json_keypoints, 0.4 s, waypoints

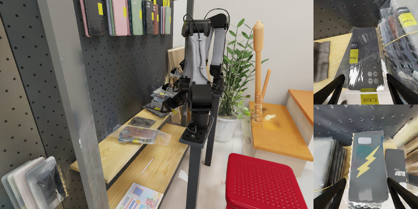R 271 -270 85, 66 -7 -75, -10 -99 0, 92. L 241 -36 42, 69 -18 -70, -25 -97 0, 92. Camera -101 809 448, 40 -83 -39, -90 -43 -1
{"right": {"points": [191.8, -261.6, 174.4, 276.8, -214.3, 84.5, 265.1, -325.7, 84.7]}, "left": {"points": [158.1, -14.9, 126.1, 227.1, -90.3, 41.9, 255.2, 18.2, 42.4]}}

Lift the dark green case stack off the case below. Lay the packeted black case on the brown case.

{"right": {"points": [190.6, -263.2, 170.7, 273.3, -216.3, 78.6, 260.7, -327.6, 78.7]}, "left": {"points": [162.0, -15.2, 123.8, 229.7, -91.0, 38.9, 259.2, 17.1, 39.8]}}
